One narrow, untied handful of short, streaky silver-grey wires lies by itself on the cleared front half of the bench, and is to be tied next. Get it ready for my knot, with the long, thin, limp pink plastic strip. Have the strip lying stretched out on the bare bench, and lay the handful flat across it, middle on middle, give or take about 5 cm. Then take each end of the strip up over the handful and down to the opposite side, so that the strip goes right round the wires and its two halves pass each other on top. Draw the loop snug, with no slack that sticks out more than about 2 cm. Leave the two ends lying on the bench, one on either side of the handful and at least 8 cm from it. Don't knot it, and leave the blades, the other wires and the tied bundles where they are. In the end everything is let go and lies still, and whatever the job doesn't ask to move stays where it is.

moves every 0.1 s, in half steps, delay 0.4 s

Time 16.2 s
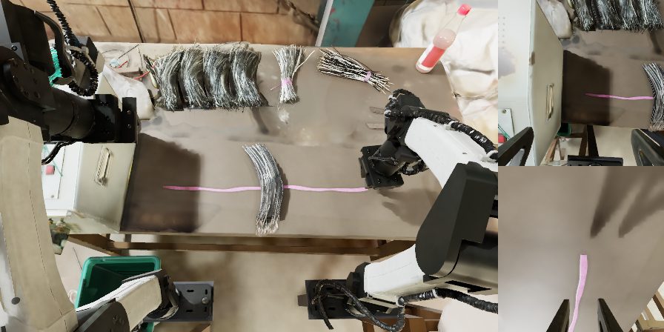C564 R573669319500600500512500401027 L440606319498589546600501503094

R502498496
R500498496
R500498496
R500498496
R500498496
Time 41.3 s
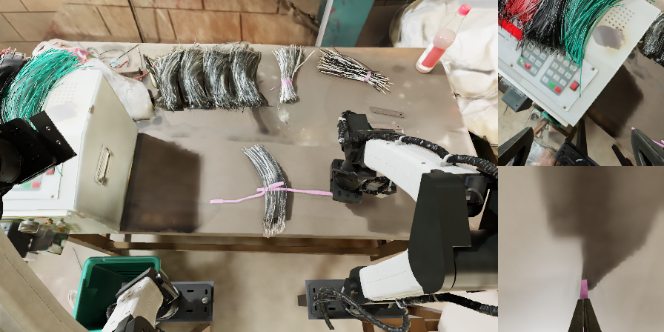C564 R557679314501600499488500401002 L418597298467583545580499560094

R496498504
R496498504
R498498504
R498498504
R498498504
R498498504
R500498504
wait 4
R500500500500500500526
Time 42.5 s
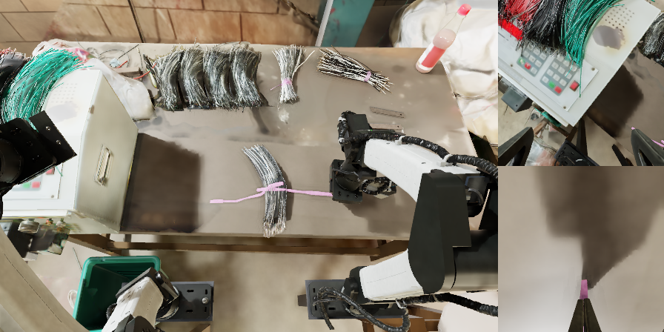C564 R556679314501600499488499401002 L418597298467583545580499560094

R500500500500500500526
R500500500500500500517
hold
hold
hold
R502488500
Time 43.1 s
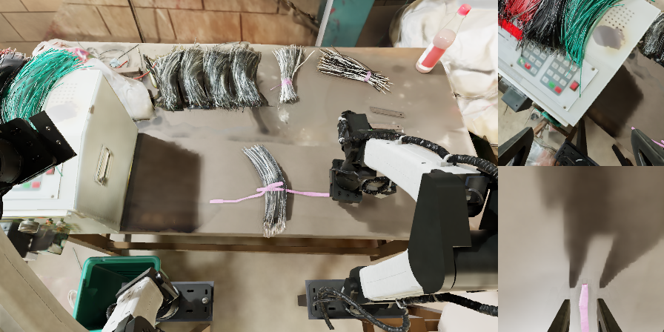C564 R556679314501600499488499401026 L418597298467583545580499560094

R504474500
R508454501
R510442499
R525424488498492500521
R538410476494484500521
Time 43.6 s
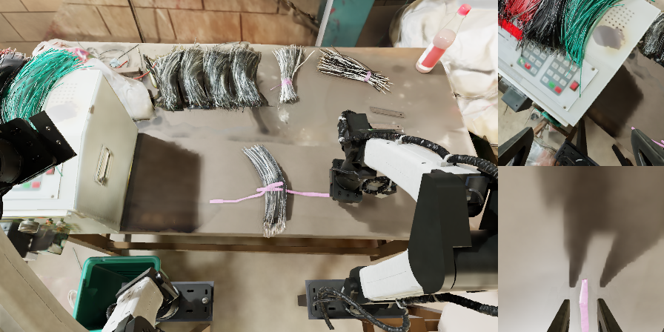C564 R556678315500600499488500401026 L418597298467583545580499560094

R554392465492470499511
R563382456490458499500
R557396452488454499500
R547412449486454499500
R525452455486464501500
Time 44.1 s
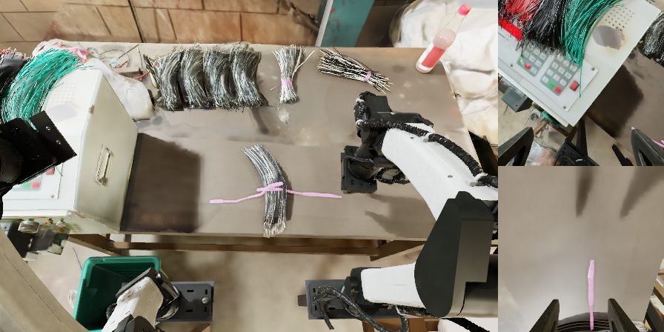C564 R561663317501600504489504401046 L418597298467583545580499560094

R510482467486474501500
R500500476490482501500
R499504488494488502500
R500504494496492500500
R502504496
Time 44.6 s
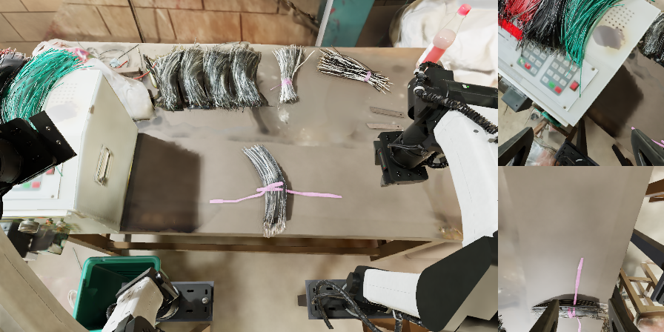C564 R571644312501600502509502400047 L418597298467583545580499560094

R502504498
hold
hold
hold
hold
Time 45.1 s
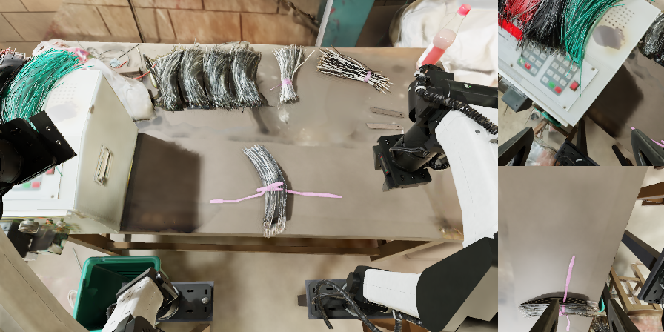C564 R571644310500600500514500401047 L418597298467583545580499560094

hold
hold
hold
hold
hold
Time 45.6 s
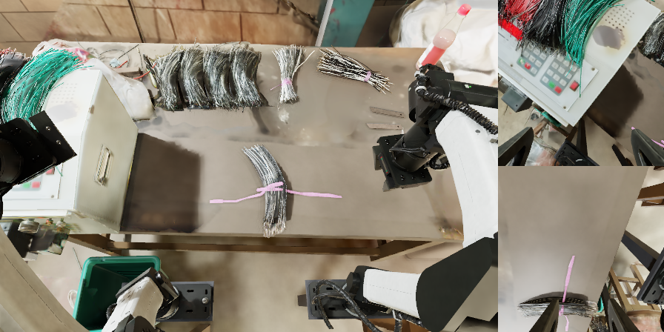C564 R571644310500600500515500401047 L418597298467583545580499560094

hold
hold
hold
hold
hold
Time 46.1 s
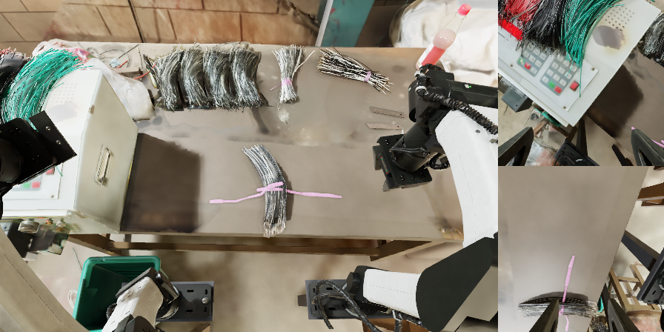C564 R571644310500600500515500401047 L418597298467583545580499560094

hold
hold
hold
hold
hold
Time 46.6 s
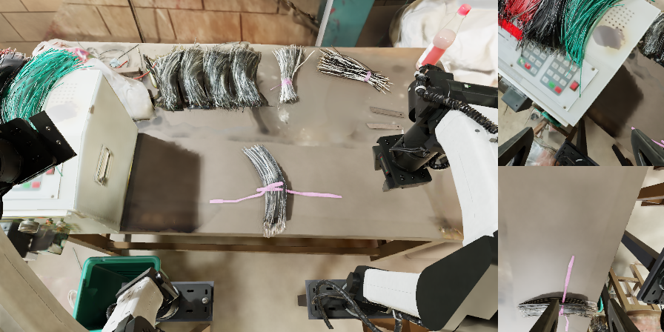C564 R571644310500600499515499401047 L418597298467583545580499560094

done
